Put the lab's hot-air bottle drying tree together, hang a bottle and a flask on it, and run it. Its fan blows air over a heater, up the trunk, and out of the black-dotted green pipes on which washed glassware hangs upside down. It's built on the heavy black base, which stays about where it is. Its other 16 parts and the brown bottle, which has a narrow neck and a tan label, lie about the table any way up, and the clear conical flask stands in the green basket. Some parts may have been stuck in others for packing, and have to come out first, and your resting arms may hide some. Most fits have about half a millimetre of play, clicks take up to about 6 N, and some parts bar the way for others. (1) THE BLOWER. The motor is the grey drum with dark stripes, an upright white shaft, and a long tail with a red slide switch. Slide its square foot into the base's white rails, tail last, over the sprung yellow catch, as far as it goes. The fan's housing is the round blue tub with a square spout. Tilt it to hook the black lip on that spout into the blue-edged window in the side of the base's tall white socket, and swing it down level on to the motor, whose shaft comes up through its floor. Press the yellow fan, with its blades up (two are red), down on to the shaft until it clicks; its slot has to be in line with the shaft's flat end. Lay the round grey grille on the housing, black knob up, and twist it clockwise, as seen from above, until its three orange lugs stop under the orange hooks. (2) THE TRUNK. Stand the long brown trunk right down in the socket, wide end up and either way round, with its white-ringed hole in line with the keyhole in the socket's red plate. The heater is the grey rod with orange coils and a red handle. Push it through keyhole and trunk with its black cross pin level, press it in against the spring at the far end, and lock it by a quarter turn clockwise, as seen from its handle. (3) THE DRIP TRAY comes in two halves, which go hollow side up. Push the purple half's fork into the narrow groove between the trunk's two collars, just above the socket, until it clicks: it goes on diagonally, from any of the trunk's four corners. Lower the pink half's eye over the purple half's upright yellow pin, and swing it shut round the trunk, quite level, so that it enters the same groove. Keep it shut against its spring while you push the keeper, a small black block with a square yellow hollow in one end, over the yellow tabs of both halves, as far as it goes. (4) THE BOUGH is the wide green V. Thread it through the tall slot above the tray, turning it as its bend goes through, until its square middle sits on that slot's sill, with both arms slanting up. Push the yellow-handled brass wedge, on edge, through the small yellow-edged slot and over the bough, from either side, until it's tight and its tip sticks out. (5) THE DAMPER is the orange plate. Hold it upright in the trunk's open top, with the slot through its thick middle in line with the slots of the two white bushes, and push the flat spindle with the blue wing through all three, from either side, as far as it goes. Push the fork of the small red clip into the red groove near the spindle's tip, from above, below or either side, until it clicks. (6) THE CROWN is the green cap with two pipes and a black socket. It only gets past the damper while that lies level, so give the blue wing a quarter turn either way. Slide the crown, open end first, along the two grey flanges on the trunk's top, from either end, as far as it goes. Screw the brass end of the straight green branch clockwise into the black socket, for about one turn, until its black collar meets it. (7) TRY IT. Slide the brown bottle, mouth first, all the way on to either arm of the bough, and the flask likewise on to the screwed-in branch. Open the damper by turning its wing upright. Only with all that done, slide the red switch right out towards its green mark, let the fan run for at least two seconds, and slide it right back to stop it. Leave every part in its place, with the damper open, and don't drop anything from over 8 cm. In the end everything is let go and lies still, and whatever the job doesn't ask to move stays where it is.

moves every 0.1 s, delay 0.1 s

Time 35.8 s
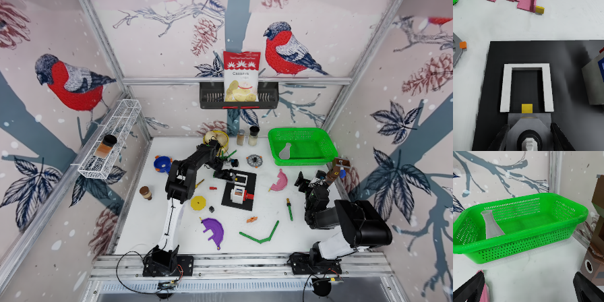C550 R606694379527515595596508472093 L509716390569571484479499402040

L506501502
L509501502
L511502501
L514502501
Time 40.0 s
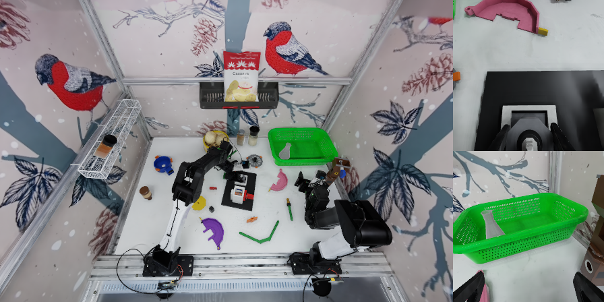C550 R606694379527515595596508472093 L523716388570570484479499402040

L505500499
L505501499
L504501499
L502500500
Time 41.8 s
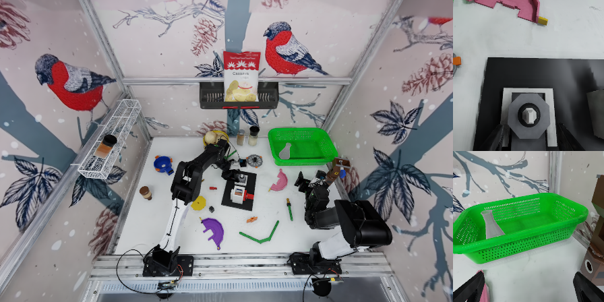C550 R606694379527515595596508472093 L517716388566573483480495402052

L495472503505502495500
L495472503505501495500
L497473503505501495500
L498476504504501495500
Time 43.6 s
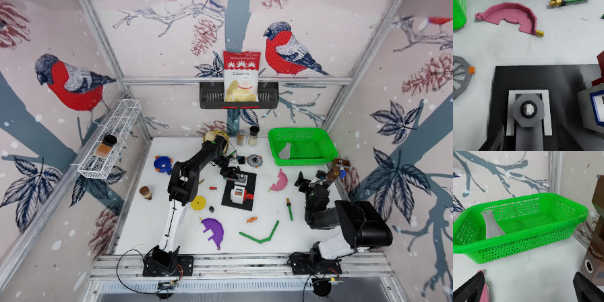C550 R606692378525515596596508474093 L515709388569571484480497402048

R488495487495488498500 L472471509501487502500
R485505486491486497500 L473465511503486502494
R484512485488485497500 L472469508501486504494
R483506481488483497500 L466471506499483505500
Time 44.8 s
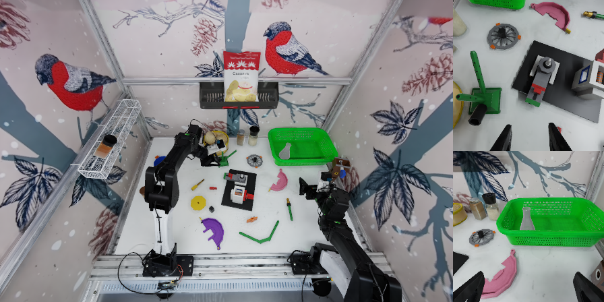C550 R597681366489524596599501511093 L487687395566575511523493403033

R484490487495485498500 L469474505499486504500
R482493486494484498500 L468471506500485505500
R481496483492482498500 L467469505500484505500
R481491481493481498500 L463468505500482505500
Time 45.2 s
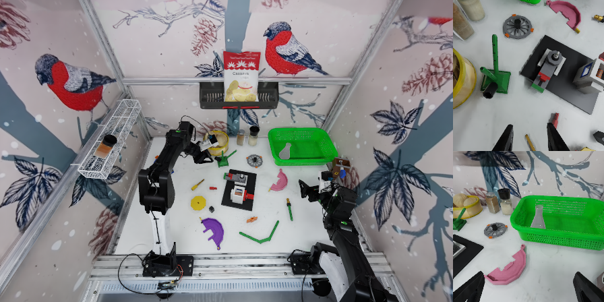C550 R594679363479528594598500522093 L479682396563576516535492407033

R479485478494479497500 L455473507500479506493
R476485475493477497500 L452481507500478506493
R477489477493479498500 L459488506500481506500
R477490476493479499500 L460500507499481506500
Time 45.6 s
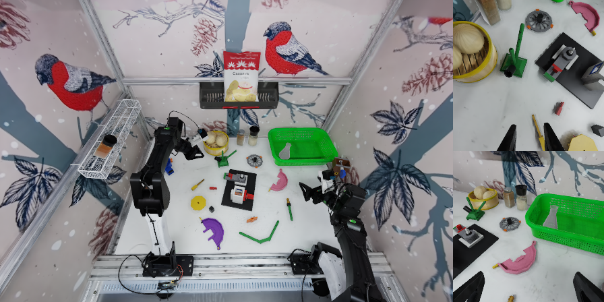C550 R590671357463533587592497540093 L465676399555579528554492416026

R477493475493479499500 L461511507499481506500
R478490475493479499500 L459517508499481506500
R482494480495484500500 L457518511501480506500
R485499485496489501500 L457516514503480506500
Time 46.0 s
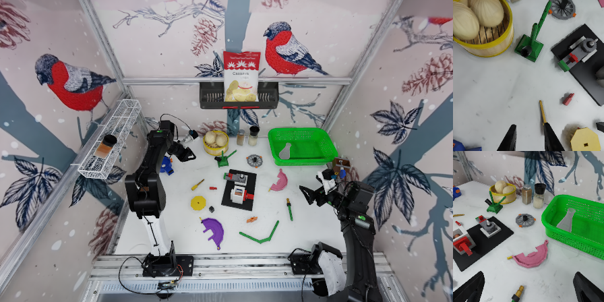C550 R587667353453537580585496552093 L455683399549582530566488426026

R489503489497493502500 L457515515504480507500
R492502492498495502500 L468506514505485506500
R493500494499496502500 L467506514505485506500
R494498495499497502500 L465509514505484506500
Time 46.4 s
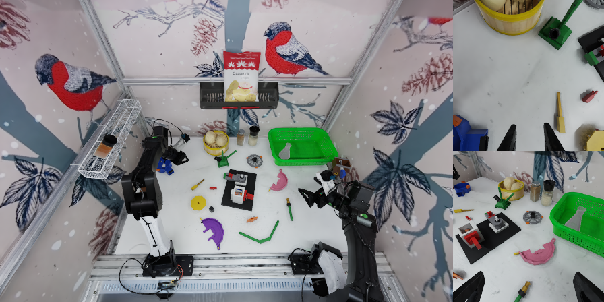C550 R585669352449539577583498556093 L445690401541584536577490437026

R496498496499497502500 L459516514504482507500
R497498498 L466509512504485506500
R499497499 L465509514504485507500
R500497500 L464513515503484506500
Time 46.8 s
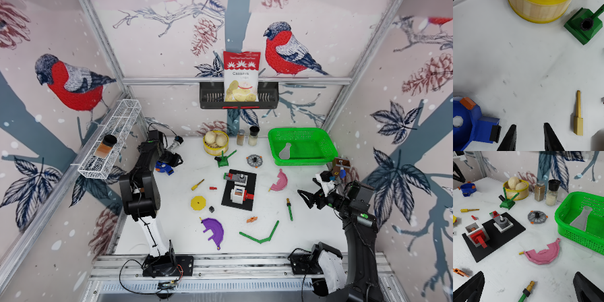C550 R584669350447539575581500558093 L435696403532585542586492449026

R501498501 L460519514502482506500
L465519511501485506500
L468521511500486506500
L473520510500488505500
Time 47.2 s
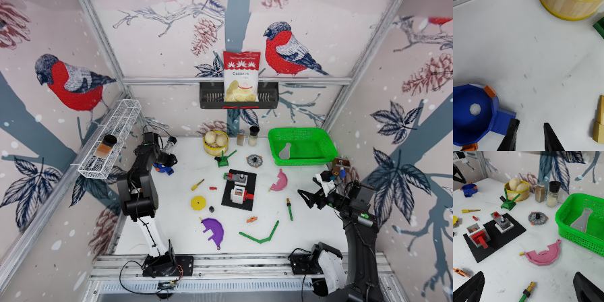C550 R584668350447538575581499558093 L428699404525585546591495459026

L474519510500488505500
L475518508500489504500
L477516508500490504500
L480514507500492504500
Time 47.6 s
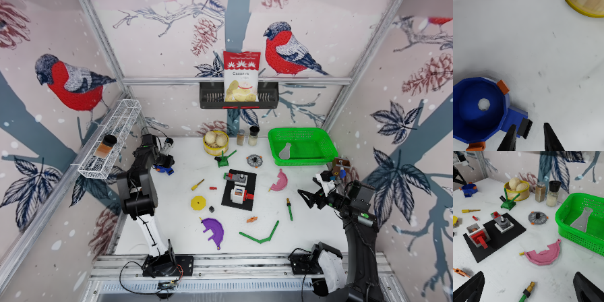C550 R584668350447539575581500558093 L422703406520586547594496467026

L482513506499492504500
L483513505499493504500
L483513505499493504500
L483513505500493504500
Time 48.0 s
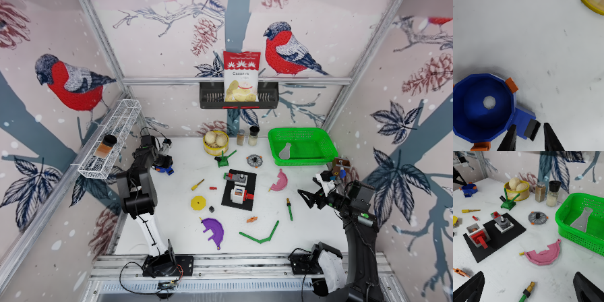C550 R584668350447538575581500558093 L420705406518586547596496471026

L485511505500494504500
L487510504500495504500
L489508504500496503500
L490508503500496503500
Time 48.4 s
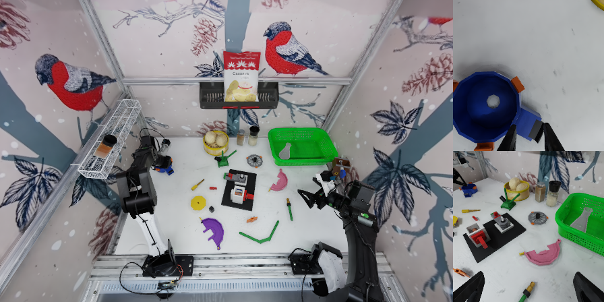C550 R584668351447538575581500558093 L419706407516586548596497472026

L490508503499496503500
L491508503499496503500
L492507502499497503500
L494503502
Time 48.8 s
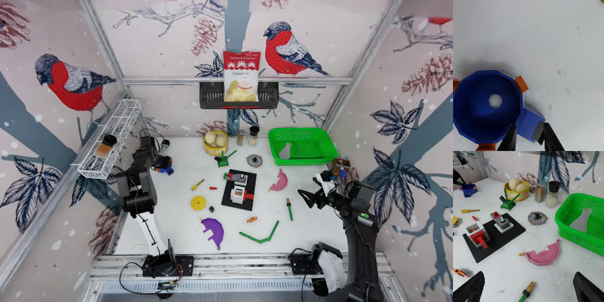C550 R584668351447538575581499558093 L417708407514587547597498475026

L497500502
L499499501
hold
hold
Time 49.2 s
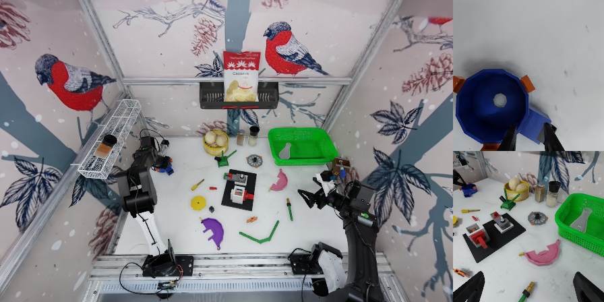C550 R584668351447538575581499558093 L416708407512587548597500476026

hold
L502507506
L502513510501500500500
L502515512
L503513512
L503508512502500500500
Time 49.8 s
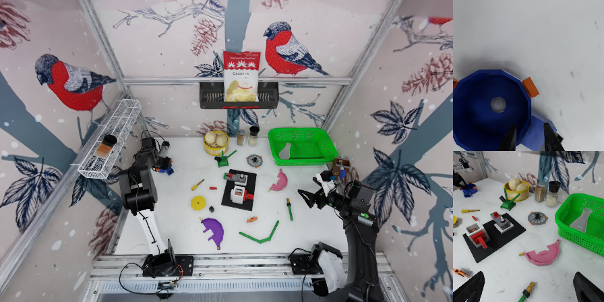C550 R584668351447538575581499558093 L416714409512587547597499477026

L503506512
L503504511
L504503511
L505501512
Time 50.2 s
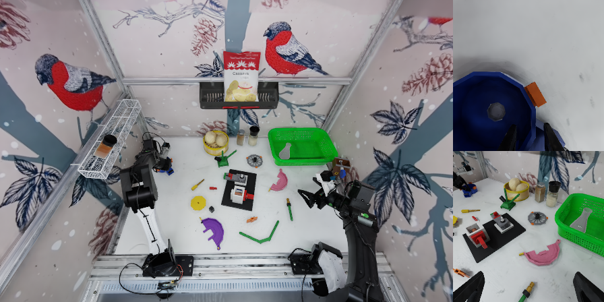C550 R584668351447538575581499558093 L415717410512587547598499478026

L505501512
L505503510
L505501508
L504499506
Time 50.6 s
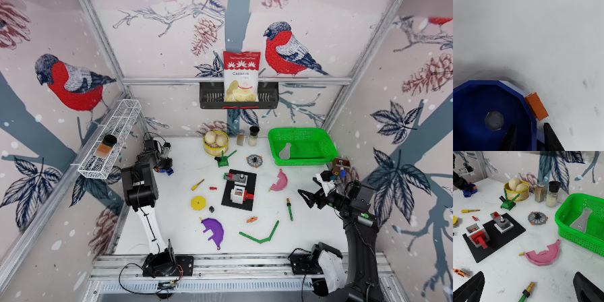C550 R584668351447538575581499558093 L416719412512587548597499478026

L503497505
L503497505
L504497505
L504497505
L503497504
L503497503
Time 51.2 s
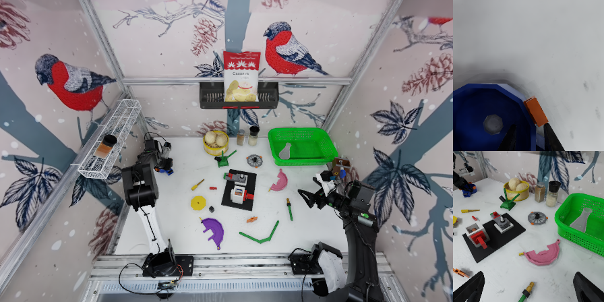C550 R584668351447538575582499558093 L416719413512587548597500477026

L501498502
hold
hold
hold
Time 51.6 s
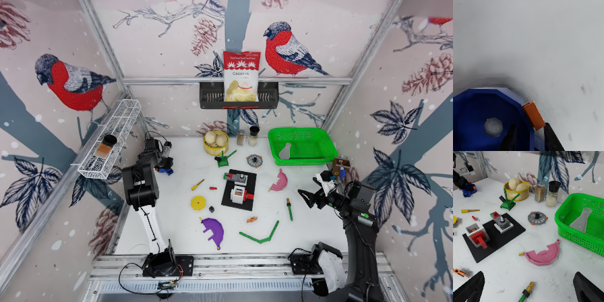C550 R584668351447538575582499558093 L416718414512586549597500477026

hold
hold
L500501499499499500474
L501501499499500500474
L500500499500500500491
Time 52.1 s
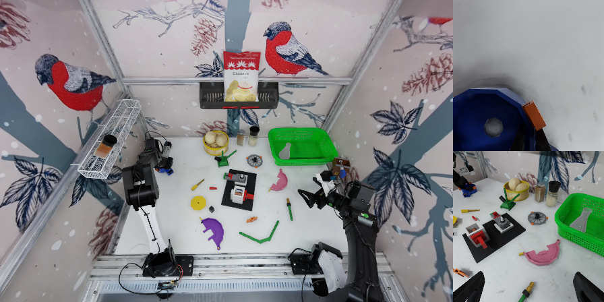C550 R584668351447538575582499558093 L416718414511586549597500477005

L501501498
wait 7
L501501498
hold
hold
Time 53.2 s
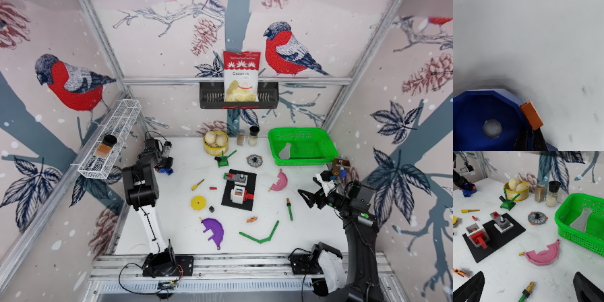C550 R584668351447538575582499558093 L416718414511586549597500477005

hold
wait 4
L501485498
L501470498
L506455497
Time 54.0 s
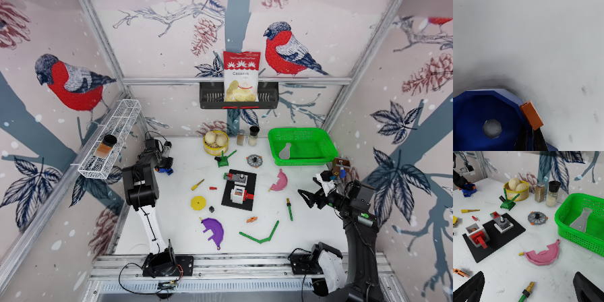C550 R584668351447538575582499558093 L417717412512588547597499477005

L509440498502502500496
L527430498507507502496
L542426497512512503496
L548435497514514503496
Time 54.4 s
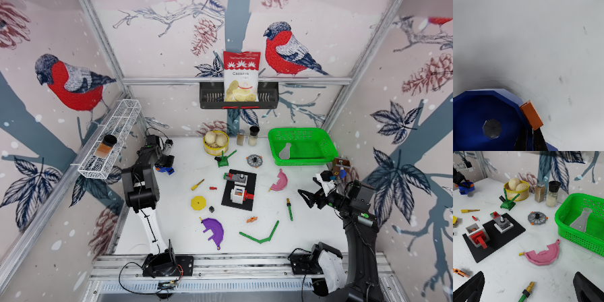C550 R584668351447538575582499558093 L427704409515587547595499470005

L547450495513514503496
L540463495511512503496
L526472500509509502496
L525471503511509502496
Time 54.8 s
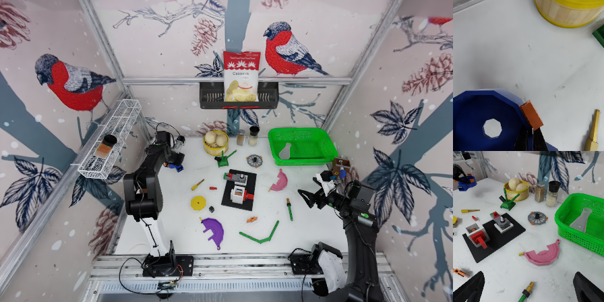C550 R584668351447538575582499558093 L440699405520586547591501459005

L529468503514510503496
L537467501515511503496
L531466505515510502496
L530466508516510502496
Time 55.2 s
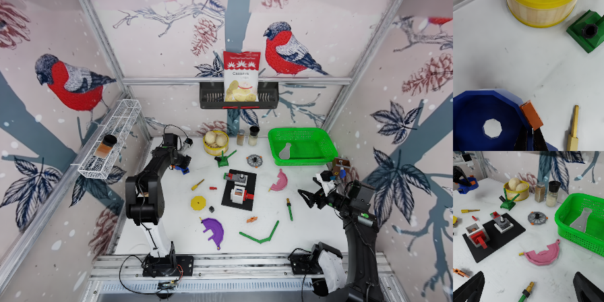C550 R584668351447538575582499558093 L452697401525585547586503449005

L530469508516510502496
L535471504516511502496
L530470507515509502496
L532469507516509502496
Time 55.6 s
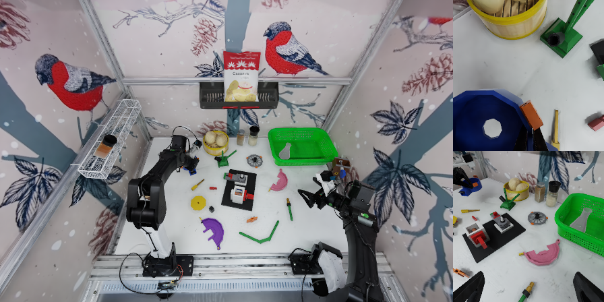C550 R584668351447538575582499558093 L464696398530583547579506439005

L532468508517509502496
L536469506518510502496
L529469508516508501496
L531468509517508501496
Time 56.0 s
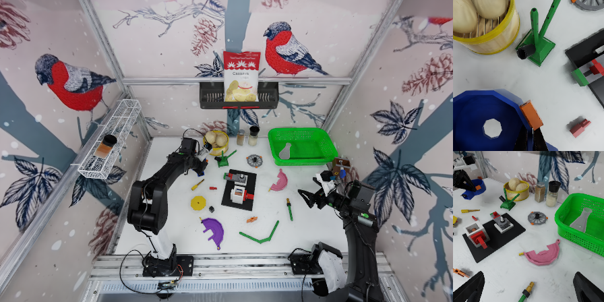C550 R584668351447538575582499558093 L475696395534581548572510432005

L532468509517509501496
L537469506518510501496
L531468508516508500496
L532468507517508499496
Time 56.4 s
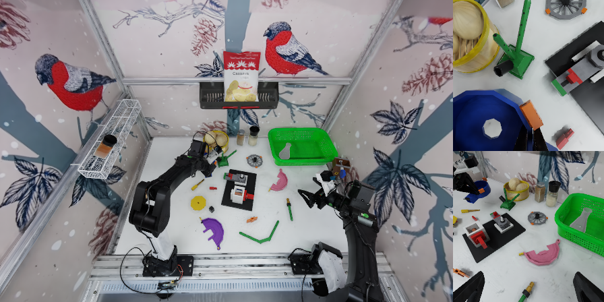C550 R584668351447538575582499558093 L485696392538579548565514425005

L534467508517509499496
L539467507518510499496
L532467508516508499496
L534469508516508499496
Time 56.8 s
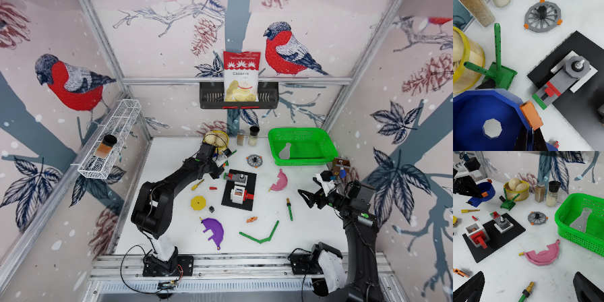C550 R584668351447538575582499558093 L497694388543577548556520419005

L535471508516508499496
L541472508517510499496
L535473510516508498496
L537477511515508498496
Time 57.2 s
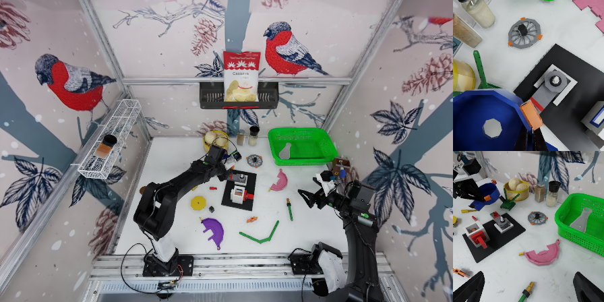C550 R584668351447538575582499558093 L507693385547574548547525415005

L539480512515508498496
L545482511515510498496
L538478513515508497496
L538479512515508496496
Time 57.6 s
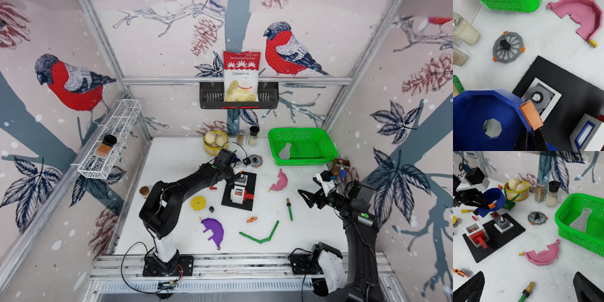C550 R584668351447538575582499558093 L519696381551574545536529412005

L535481513515507495496
L532483514515506495496
L525488514513504496496
L518490513512502496496
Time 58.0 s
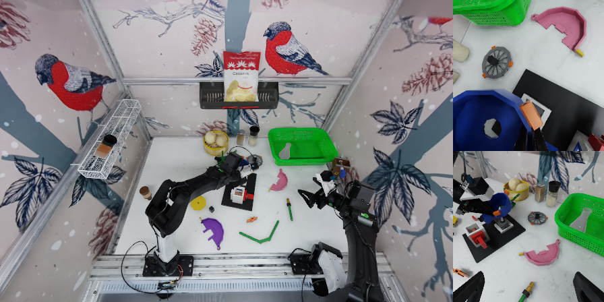C550 R584668351447538575582499558093 L525698380554571545531533411005

L511494513511500496496
L507498512509500496496
L507497512508499496496
L508491514509500495496
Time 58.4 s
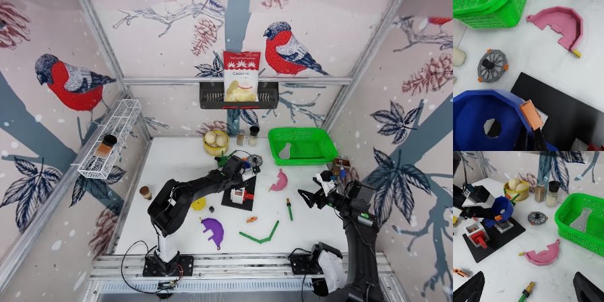C550 R584668351447538575582499558093 L526702379554570546530535411005

L508489513508500495496
L508490512508500496496
L508491512508500496496
L508493511507500496496
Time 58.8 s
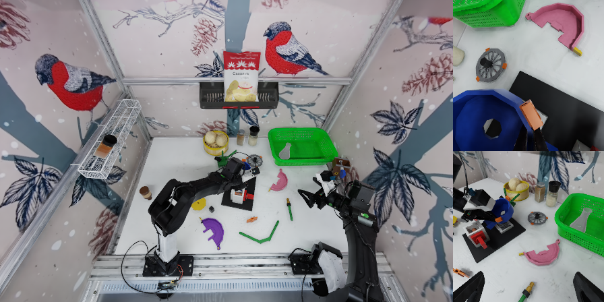C550 R584668351447538575582499558093 L526703379554570547531536412005

L507493511507500496496
L507492511507499496496
L507491511506499497496
L506491511505499497496
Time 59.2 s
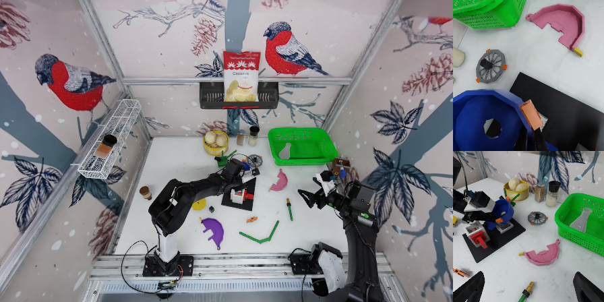C550 R584668351447538575582499558093 L526704379555568548531537412005

L505491511505499498496
L505491511505499498496
L505491510505499498496
L504492509504500498496
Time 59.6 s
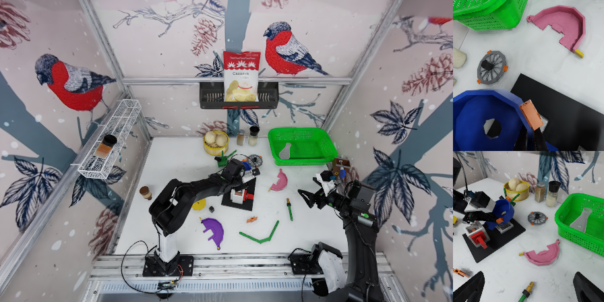C550 R584668351447538575582499558093 L527703380556567549531538413005

L504492507503500498496
L502494506
L502495503
L501496502
